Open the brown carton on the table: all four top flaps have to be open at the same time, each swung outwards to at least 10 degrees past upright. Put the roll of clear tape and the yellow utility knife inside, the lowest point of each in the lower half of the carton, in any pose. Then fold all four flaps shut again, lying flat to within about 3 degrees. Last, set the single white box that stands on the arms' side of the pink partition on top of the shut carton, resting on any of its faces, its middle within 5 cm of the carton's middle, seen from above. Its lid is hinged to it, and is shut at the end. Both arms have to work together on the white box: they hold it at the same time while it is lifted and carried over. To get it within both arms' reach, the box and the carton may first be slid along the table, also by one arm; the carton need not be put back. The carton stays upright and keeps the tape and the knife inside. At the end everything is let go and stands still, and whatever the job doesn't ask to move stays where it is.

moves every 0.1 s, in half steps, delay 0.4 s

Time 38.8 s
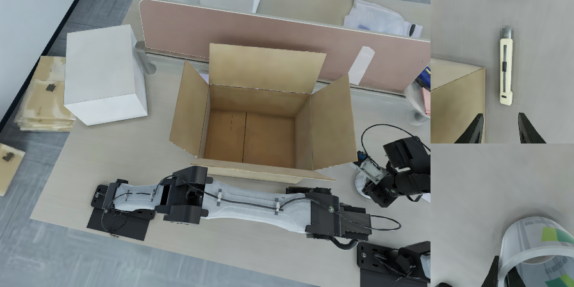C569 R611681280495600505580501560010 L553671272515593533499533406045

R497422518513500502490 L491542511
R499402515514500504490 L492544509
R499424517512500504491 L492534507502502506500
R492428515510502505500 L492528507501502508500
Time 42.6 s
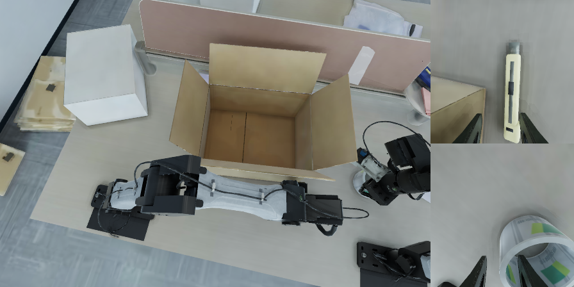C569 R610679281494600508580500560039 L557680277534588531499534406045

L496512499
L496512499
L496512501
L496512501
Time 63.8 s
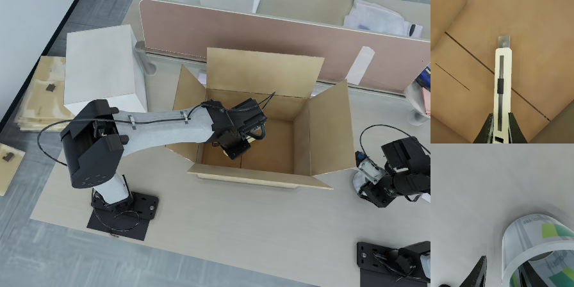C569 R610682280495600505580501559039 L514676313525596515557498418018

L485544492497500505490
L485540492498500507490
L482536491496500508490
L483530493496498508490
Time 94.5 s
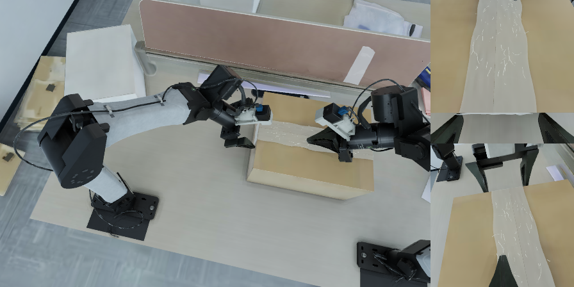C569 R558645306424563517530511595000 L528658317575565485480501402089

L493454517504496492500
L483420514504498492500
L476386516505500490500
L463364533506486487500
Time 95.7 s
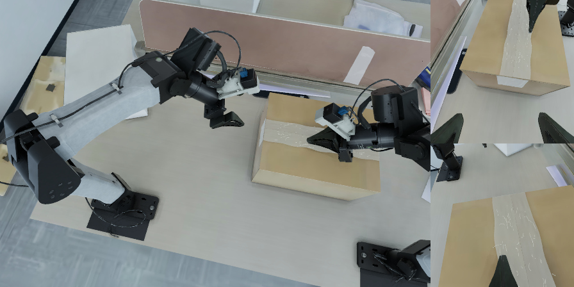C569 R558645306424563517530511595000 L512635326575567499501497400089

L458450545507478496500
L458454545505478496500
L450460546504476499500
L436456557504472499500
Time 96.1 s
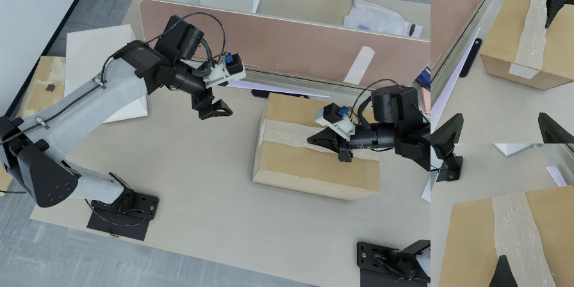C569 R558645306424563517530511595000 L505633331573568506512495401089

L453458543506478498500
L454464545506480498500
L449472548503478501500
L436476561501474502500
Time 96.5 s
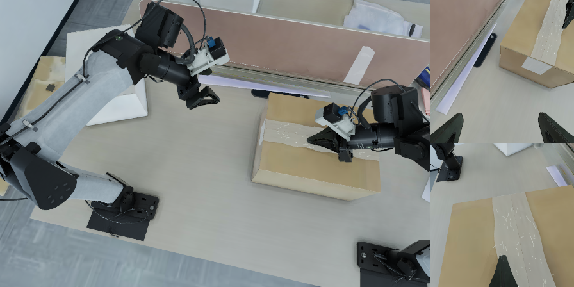C569 R558645306424563517530511595000 L494629339570570515526494404089

L456478550503480501500
L456486550501480502500
L448492553497478503500
L435492564497474503500
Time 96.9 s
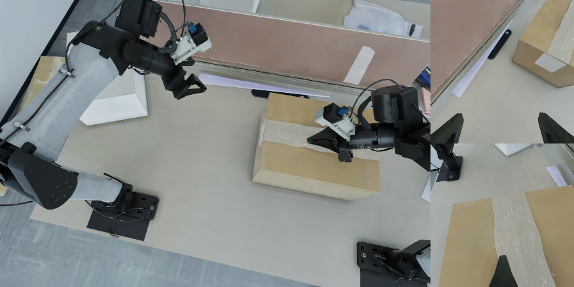C569 R558645306424563517530511595000 L486627344567571522537493407089

L452492554499480503500
L452490552501482502500
L444488554501480502500
L430486563501474502500
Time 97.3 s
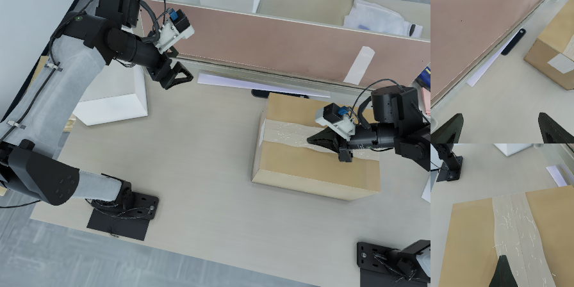C569 R558645306424563517530511595000 L475625351563572530550492414089

L449490550501480502500
L449492550501480504500
L442492555499478503500
L428490564499474503500
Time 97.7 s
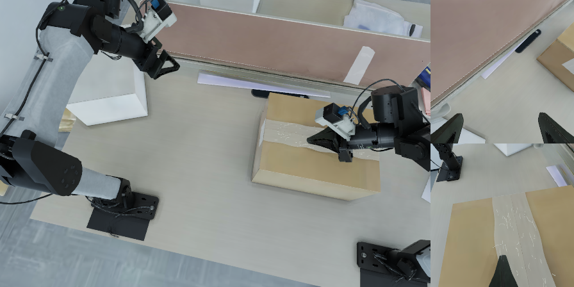C569 R558645306424563517530511595000 L466624357559572535559491419089

L446494554499478503500
L448496553499478503500
L443496557499476503500
L426496564496470501500
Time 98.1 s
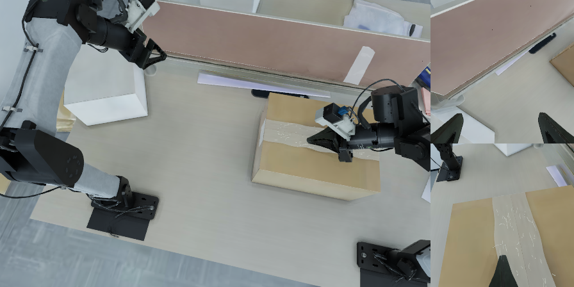C569 R558645306424563517530511595000 L457623363554573542567492427089

L443500552496476501500
L444500554498476501500
L439500558498474501500
L427500566499470503500
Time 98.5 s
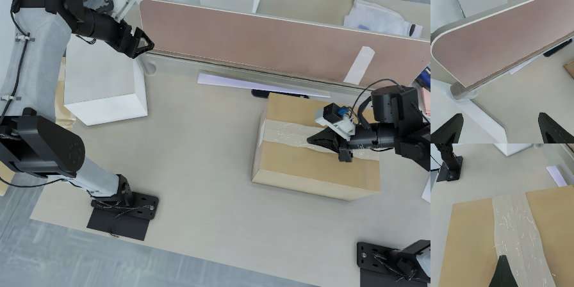C569 R558645306424563517530511595000 L446622371547574548577492436089

L440504555499474503500
L440506555498474501500
L436504561501472502500
L424506569501468502500
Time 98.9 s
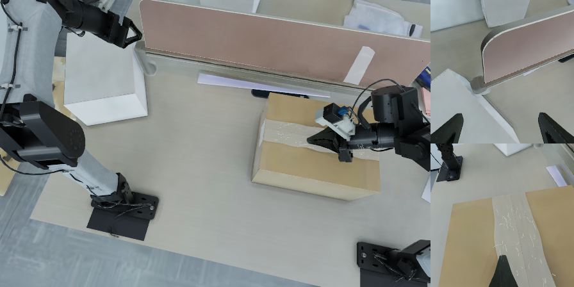C569 R558645306424563517530511595000 L436622378540575553584492446089

L439508558501474502500
L438512560501474502500
L432512562501470502500
L420516570501466502500
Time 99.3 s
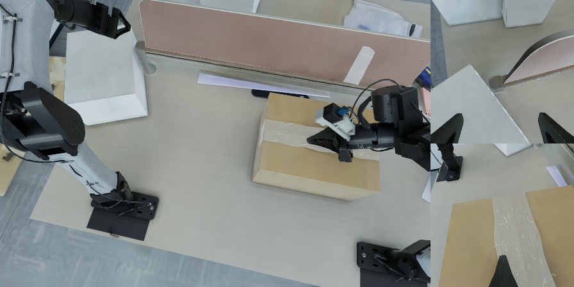C569 R558645306424563517530511595000 L429622384534576556589492455089

L436516557501472502500
L436522555499472503500
L435526557499470503500
L423530565501466502500
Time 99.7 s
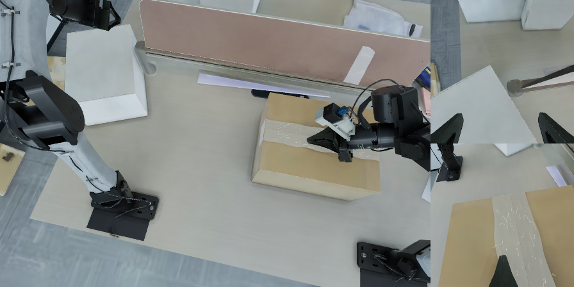C569 R558645306424563517530511595000 L418624392525576559595493469089

L435532553499470503500
L436538548497470503500
L435540551497468503500
L430546555499464503500
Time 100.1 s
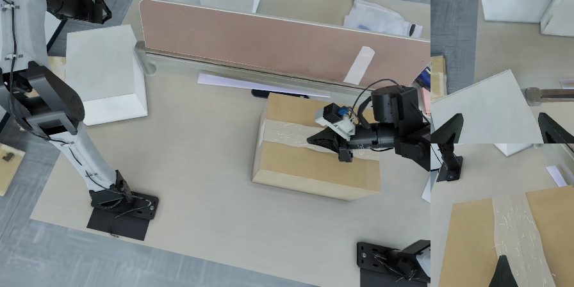C569 R558645306424563517530511595000 L410627398518577561598494479089

L437544546497468503500
L447544538497472503500
L455536536497474505500
L460534532499476504500
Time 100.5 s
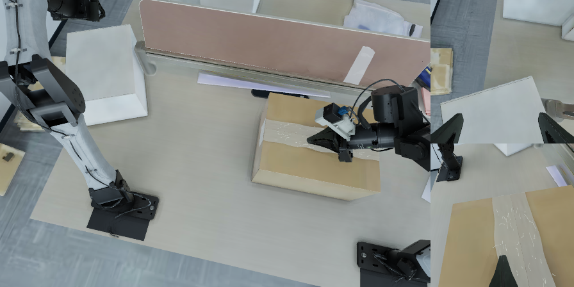C569 R558645306424563517530511595000 L402633404509579561600494492089

L461534530500478506500
L466532526499482504500
L470532523497484503500
L471534522497484503500
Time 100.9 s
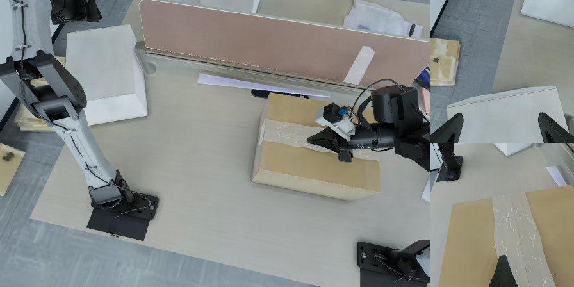C569 R558645306424563517530511595000 L395640408500581559600496505089

L473530521497486503500
L473526521499486504500
L473524521499486504500
L478522518499488503500
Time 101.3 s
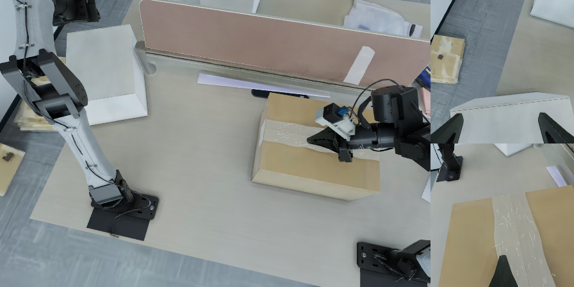C569 R558645306424563517530511595000 L393642410497581559599497510089

L481518519501490502500
L485512518501492502500
L486510515503494501500
L486512515501494502500
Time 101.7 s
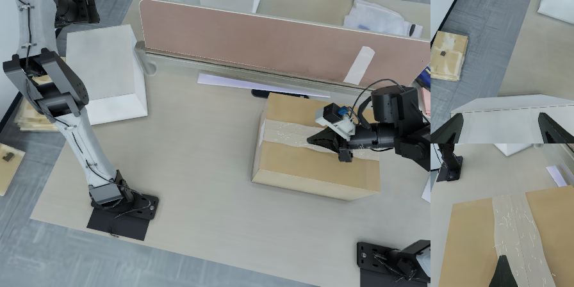C569 R558645306424563517530510595000 L391644411494582557599498514089

L487514513501494502500
L487512513
L492508507
L496502506
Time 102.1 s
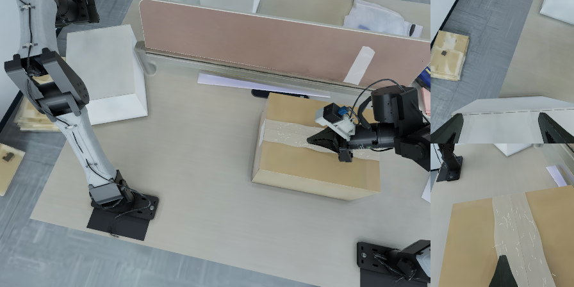C569 R558645306424563517530510595000 L390645412493582557599498515089

L497498503
hold
hold
hold
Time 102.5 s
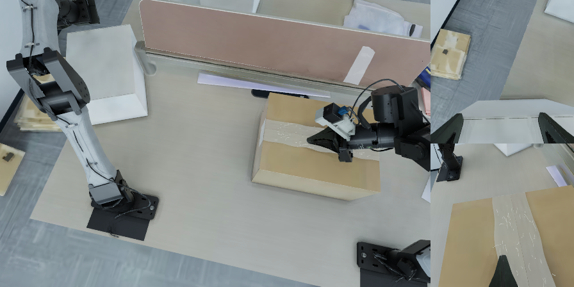C569 R558645306424563517530510595000 L389647413491582557598498517089

hold
L505526509503500501500
L508550518504500501500
L511564520499500498500
L511548526500500500500
L507546523496500499500
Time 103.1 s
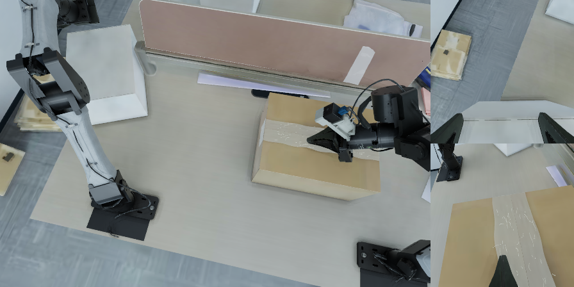C569 R558645306424563517530510595000 L389646414490580559598499518089

L508564512486500496500
L508558485482498495500
L504542461482494495500
L503526438477488493500
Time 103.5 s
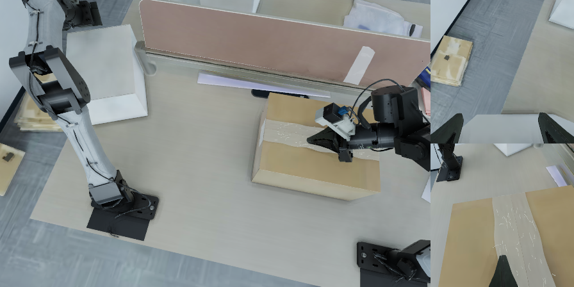C569 R558645306424563517530510595000 L386654419488578562598499519089

L505520418469484489500
L501520401464476487500
L495522394464472487500
L491524396466470486500
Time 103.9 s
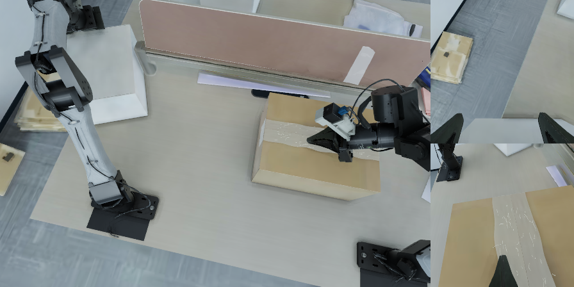C569 R558645306424563517530510595000 L386658420488580559598500520089

L493526401468470485500
L494526411470472487500
L498526425475476489500
L500524430477478489500
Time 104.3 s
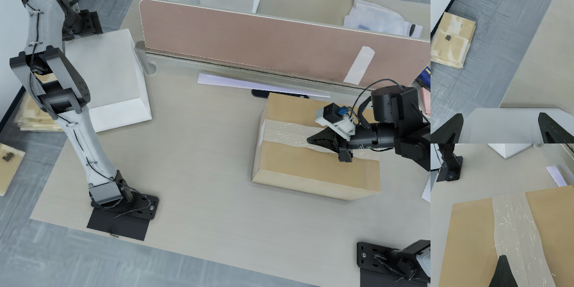C569 R558645306424563517530510595000 L386658409486587547596500528089

L503524434479480488500
L505524437479482488500
L505522439482484489500
L506522441482484489500
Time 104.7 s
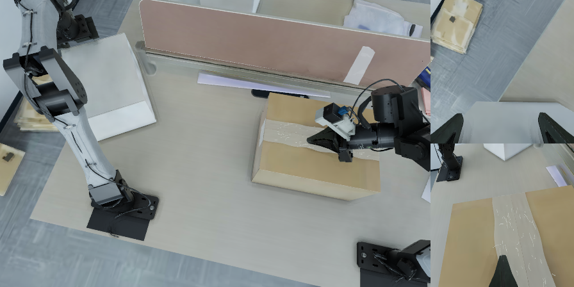C569 R558645306424563517530510595000 L384658401485591538593500538089

L508522441482484489500
L508522442482484489500
L510520446482488489500
L510520453484490489500
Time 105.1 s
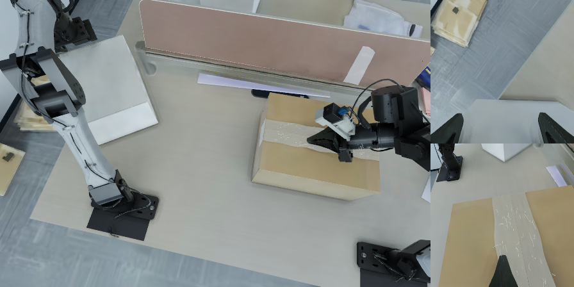C569 R558645306424563517530510595000 L383659396484593533590500544089

L512520458486492490500
L513518462486492490500
L512520460486492490500
L513518462486494490500
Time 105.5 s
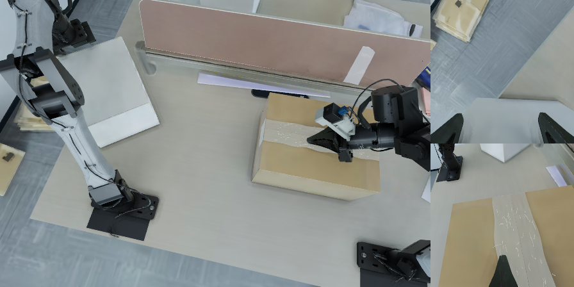C569 R558645306424563517530510595000 L382659394483594530588500547089

L513518462489494491500
L513518462489494491500
L513520462486494490500
L512518473489496491500
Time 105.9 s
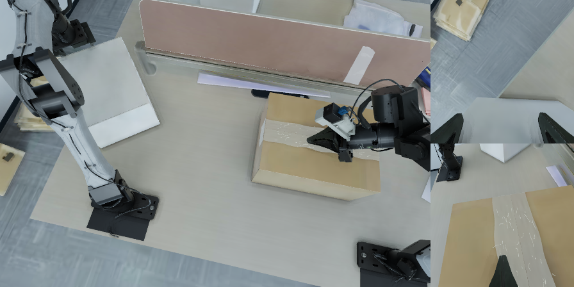C569 R558645306424563517530510595000 L382659394483594530588500548089

L511516477491496492500
L512516479491496492500
L512516479491496492500
L512512448483492487500
L511510418475488481500
